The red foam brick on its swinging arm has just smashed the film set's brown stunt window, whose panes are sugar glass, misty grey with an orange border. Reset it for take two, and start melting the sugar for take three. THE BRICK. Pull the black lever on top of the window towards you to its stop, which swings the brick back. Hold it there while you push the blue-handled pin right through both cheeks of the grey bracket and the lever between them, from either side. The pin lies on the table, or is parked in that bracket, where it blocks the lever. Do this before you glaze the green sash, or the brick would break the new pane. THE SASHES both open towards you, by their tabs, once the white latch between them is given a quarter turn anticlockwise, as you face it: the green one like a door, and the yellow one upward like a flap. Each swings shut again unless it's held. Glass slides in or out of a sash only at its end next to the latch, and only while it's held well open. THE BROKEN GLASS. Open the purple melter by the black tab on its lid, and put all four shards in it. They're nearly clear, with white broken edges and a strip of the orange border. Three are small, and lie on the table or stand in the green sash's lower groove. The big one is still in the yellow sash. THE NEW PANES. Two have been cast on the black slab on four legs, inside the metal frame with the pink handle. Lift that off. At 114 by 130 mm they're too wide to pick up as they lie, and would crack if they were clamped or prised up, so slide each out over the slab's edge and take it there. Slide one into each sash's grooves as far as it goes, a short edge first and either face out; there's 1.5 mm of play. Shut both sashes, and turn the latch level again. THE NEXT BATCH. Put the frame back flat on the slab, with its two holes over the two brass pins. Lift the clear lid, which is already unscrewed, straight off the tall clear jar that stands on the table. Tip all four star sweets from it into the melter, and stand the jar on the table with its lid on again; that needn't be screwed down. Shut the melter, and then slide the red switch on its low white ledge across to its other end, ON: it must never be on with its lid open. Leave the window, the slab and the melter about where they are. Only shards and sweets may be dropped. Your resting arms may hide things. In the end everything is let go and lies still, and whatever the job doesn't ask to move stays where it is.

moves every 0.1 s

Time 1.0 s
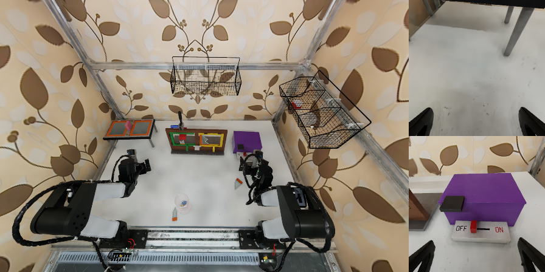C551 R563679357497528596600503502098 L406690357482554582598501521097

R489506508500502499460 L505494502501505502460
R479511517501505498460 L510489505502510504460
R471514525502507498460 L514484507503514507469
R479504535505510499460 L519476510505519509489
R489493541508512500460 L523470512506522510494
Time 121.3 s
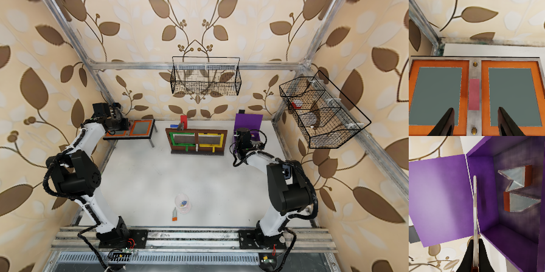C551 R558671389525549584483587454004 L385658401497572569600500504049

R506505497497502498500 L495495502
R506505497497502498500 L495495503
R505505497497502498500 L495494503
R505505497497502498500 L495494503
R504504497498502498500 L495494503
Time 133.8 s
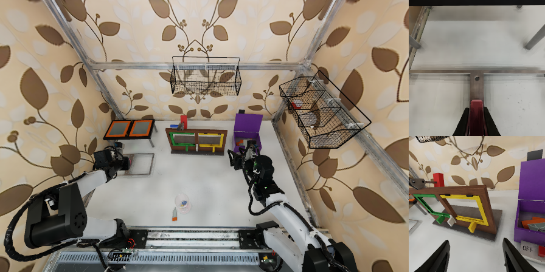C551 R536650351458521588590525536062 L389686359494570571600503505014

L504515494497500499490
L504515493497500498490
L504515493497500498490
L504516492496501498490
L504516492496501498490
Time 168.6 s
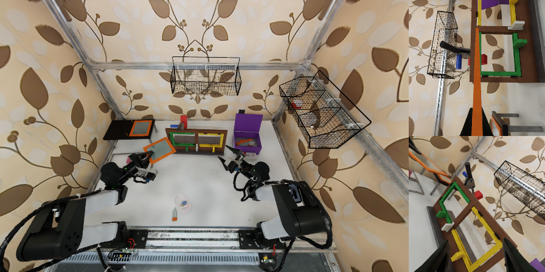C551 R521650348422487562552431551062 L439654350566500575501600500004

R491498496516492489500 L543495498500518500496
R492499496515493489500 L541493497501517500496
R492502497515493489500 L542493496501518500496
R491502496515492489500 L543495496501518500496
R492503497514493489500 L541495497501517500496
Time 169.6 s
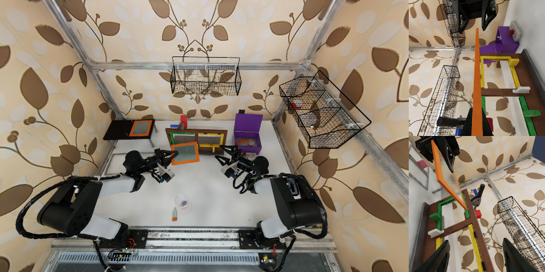C551 R515647346410487542525407526062 L471651346592499540501600501004

R494510499506495492500 L529499497499513500496
R495510500504496493500 L525499497499511500496
R496510500503497494500 L521499498499509500496
R497510500501497495500 L517499498499507500496
R497508501500498496500 L512499499499505500496
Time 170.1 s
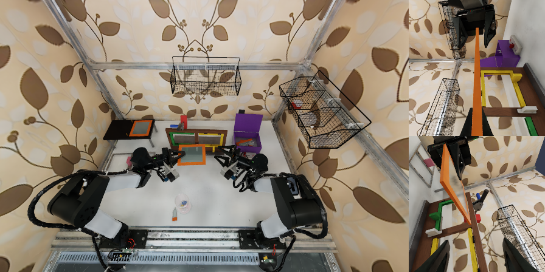C551 R514648345408490537518403518062 L479651345596498530502600501004

R495508500504496493500 L508500500499504500496
R493508500508494490500 L506500501498503501496
R493507499508494491500 L505500502
R491507497510493489500 L505499502
R490507496511492488500 L505499501
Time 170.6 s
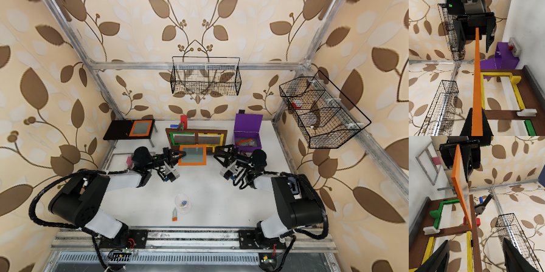C551 R512649346405495531508401507062 L480651345596499528501600500004

R492505496510493490500 L504499501
R494504495506495493500 L504498501
R496506494502496496500 L504498501
R496504495500497497500 L504498501
R497502496499497499500 L504498501
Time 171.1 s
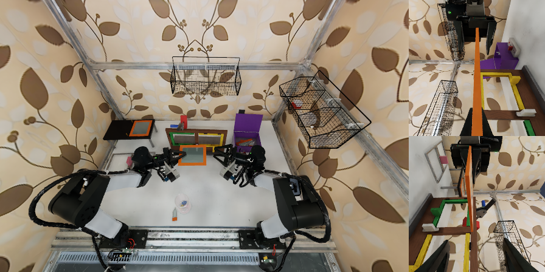C551 R511650346404499528501400499062 L480651345596499528501600499004

R497500496 L504498501
R497499496 L504498501
R497499497 L503500500
R497499497 L502502500
R497499497 L501503500
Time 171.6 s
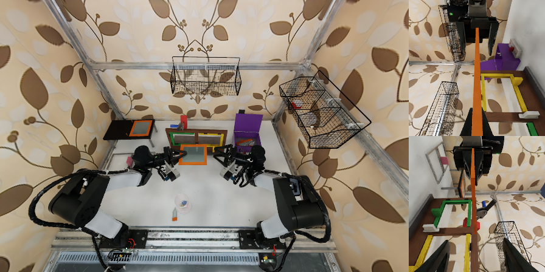C551 R511650346404499527501400499062 L481650345596499527501600500004

R497499497 L501502500
R497499497 L501502500
R498499498 L501502500
R498499498 L501502500
L501502500
L500502501
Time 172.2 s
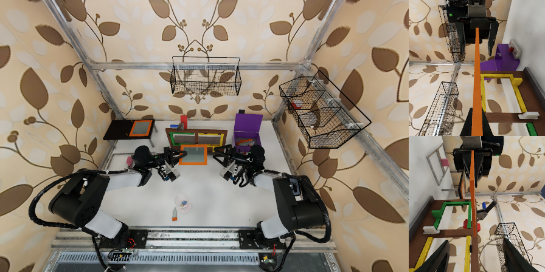C551 R511650345403499526501400500062 L481650345596499527501600500004

hold
hold
hold
hold
hold
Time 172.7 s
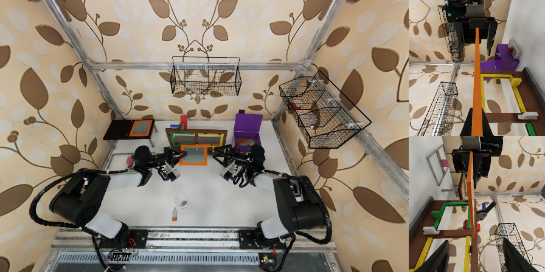C551 R510650345403499526501400500062 L481651345596499526501600499004

hold
hold
R492501497
R483502495500501499500
R478502495
R479503499500503499500
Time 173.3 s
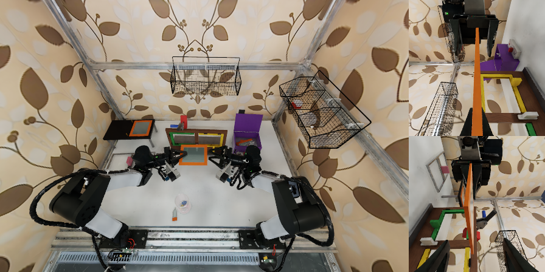C551 R504649342402500522500400500062 L481651345596499526501600499004

R488505504500505499500
R490505506500505499500
R491505508500505499500
R489504507500504500500
R493504508500504500500
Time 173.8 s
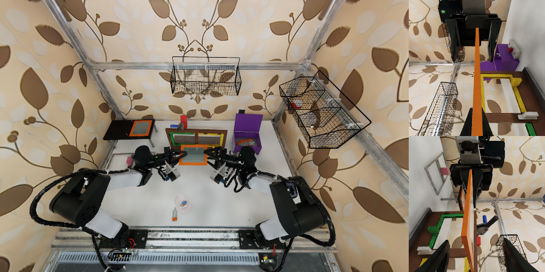C551 R499649341403500523500400500062 L481651345596499526501600499004

R494505509500504500500
R494505509500504499500
R492505508500504500500
R492505508500503500500
R493507508500504499500
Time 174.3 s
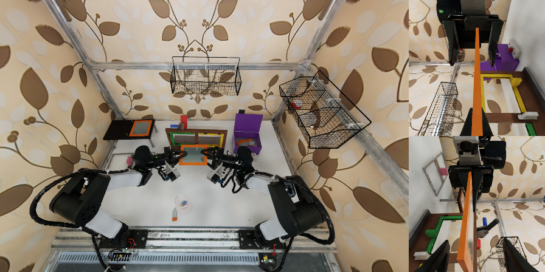C551 R496649341403500523500400500062 L481651345596499526501600499004

R496506509500504499500
R498505508500504500500
R500505508500503499500
R500506507
R500506507
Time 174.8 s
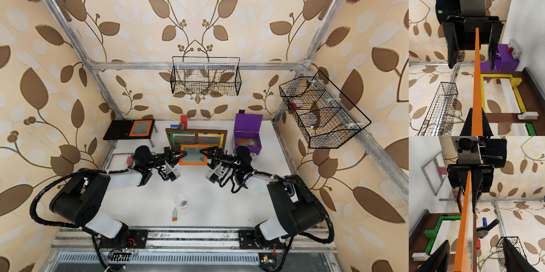C551 R495649342403500524500400500062 L481651345596499526501600499004

R500506506
R500506506
R500506506
R500506506
R500506506
R500506505
R500504504
R500501502
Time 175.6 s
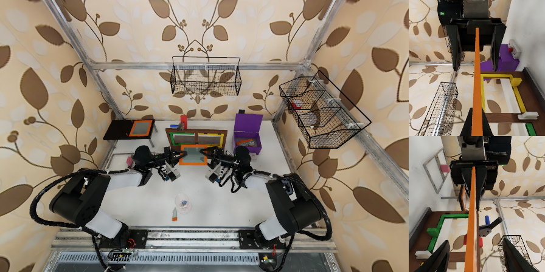C551 R495651343403501526499400500062 L481651345596499526501600499004

hold
hold
hold
R500500500500500501460
R500501500500500500460
R500501499500500500471
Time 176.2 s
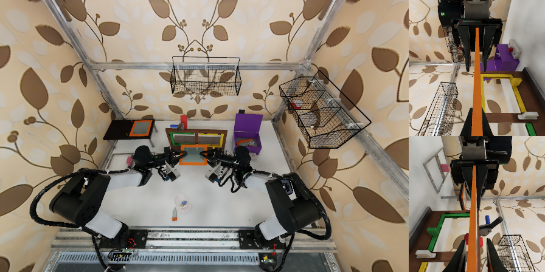C551 R495651343404501526499400500021 L481651345596499526501600499004

R500500499501500500492
hold
R500500498
R500500498500499500485
R500500499500499500485
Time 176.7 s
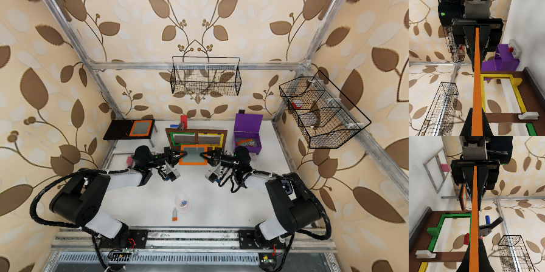C551 R495651343404501526499400500004 L481650345596499526501600500004

hold
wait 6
L500500499500500500540
L500501499500500500540
L500501499500500500533
L500501499500500500508
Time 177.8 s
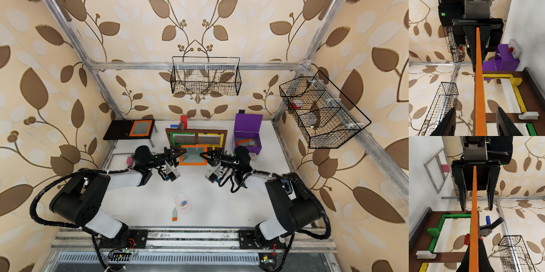C551 R495651343403501526499400500004 L481650345596499526501600500047

L500501498
L500501498
L485501499
L470502499
L464502498
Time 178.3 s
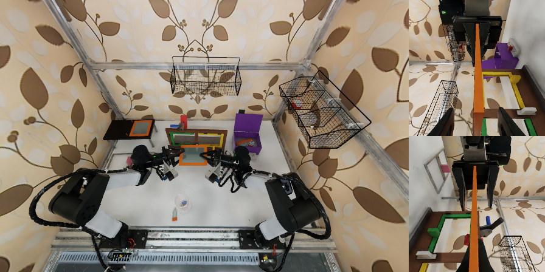C551 R495651343403501526499400500004 L476651346596500527501600499049

R508486498496503502497 L469502496498499499490
R515473497492505503497 L481499492498499497490
R521461495487506504497 L486498493496498496494
R519467497488506504497 L489498495496498496500
R518471498484506503497 L492499499494495494500
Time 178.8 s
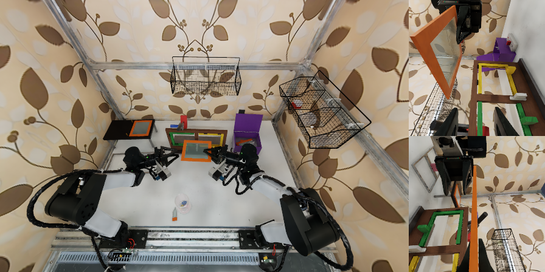C551 R500640341405499530503400505004 L469652347595498530503600496040

R519475499480507503497 L497501501492492492500
R522471498478508504497 L499505503489490491500
R525465496477509506497 L500508508486486489500
R526466496474510507497 L502507510484484488500
R520480498477509505497 L500505509487486490500
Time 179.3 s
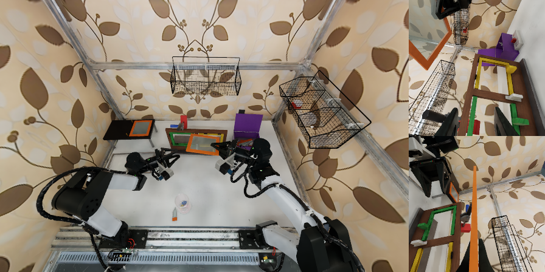C551 R508625340407500538509403523004 L470654348591494540514598484040

R519485499475510506497 L498504511486485489500
R520488499473511507497 L497505513485483488500
R522487499472513509497 L499509513482481486500
R523484497473515510497 L499510514481480485500
R520489496472515512497 L497509516481479484500
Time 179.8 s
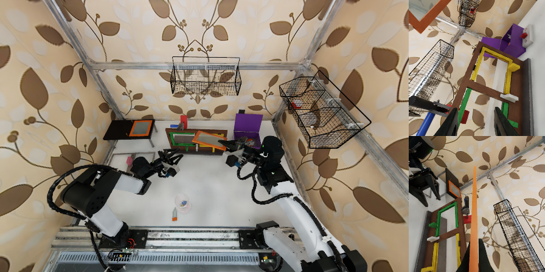C551 R514618338412504548521414546004 L473656352582492556530591470040

R520495497472515512497 L495508517481478484500
R518502498472516513497 L494508516481478484500
R517505498473517514497 L493509515481478484500
R515509497474517515497 L492511515481478484500
R514515497475517515497 L492514515481478485500
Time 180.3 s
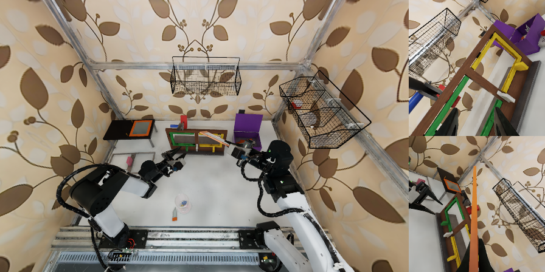C551 R520616336421507561542434562004 L474659356567493574551576461040

R510527498475517516497 L492515515480478485500
R508535498474517516497 L493514516480478485500
R507540498476518517497 L493513516481477485500
R507540499478519518497 L492515515480477485500
R505543499481519518497 L491517513481478486500
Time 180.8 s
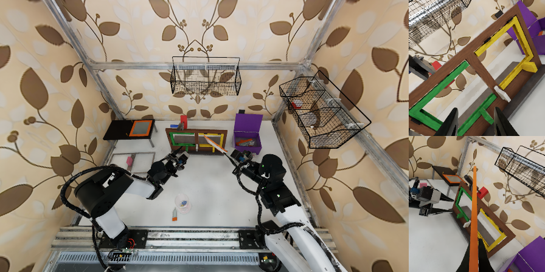C551 R520631332430515570561462569004 L476663361549502587571557459040

R503541501484519517497 L490518511481479486500
R505528504490517515497 L490514509485483489500
R504525505493517514497 L491513507487484490500
R503524505496517515497 L492512506488485491500
R500529502496516515497 L494511505488485490500
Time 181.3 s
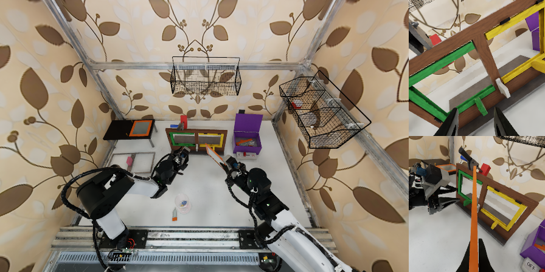C551 R518649331439521576574483564004 L475668363533513593584541464040

R500531503496516515497 L495511504488486490500
R501529505497516516497 L494512504488486490500
R500527505498516517497 L494512503488486491500
R502513506501514515497 L494509502491488493500
R505495506504511513497 L494511502489487492500
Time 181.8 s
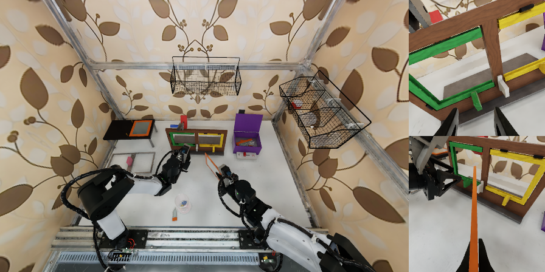C551 R515668329447527580583495556004 L475671365523523595592528471040

R507479507507509512497 L494513502486484490500
R506479505507507510497 L495515503484482488500
R505486503505505508497 L495517503483481487500
R504489501504503506497 L493521503482480488500
R504491501503503505497 L492525502482480489500
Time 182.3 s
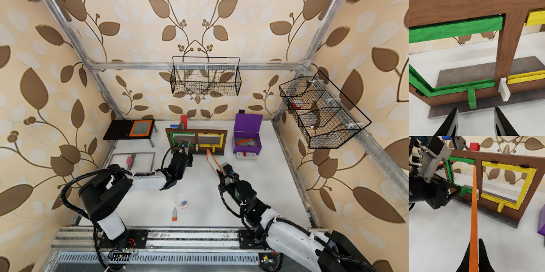C551 R516664331449521584585498552004 L476674368511537592599508485040

R504493500503503504497 L492527507485484492500
R504494500503503504497 L491528510488487495500
R504494500503503504497 L490522508492491498500
R504494500503502504497 L492517509496494500500
R504494500503502504497 L491511512498496500500
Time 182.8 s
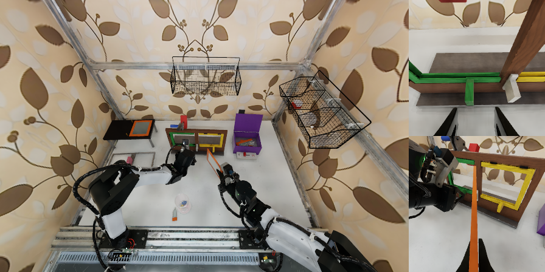C551 R516664331450520584586498552004 L476682370504547588600501494040

R504495500502502504497 L494508514500497500500
R503495499502502504497 L496506513
R503495499502502504497 L498504512
R503495500502502504497 L499501509
R504495500502502503497 L498500510
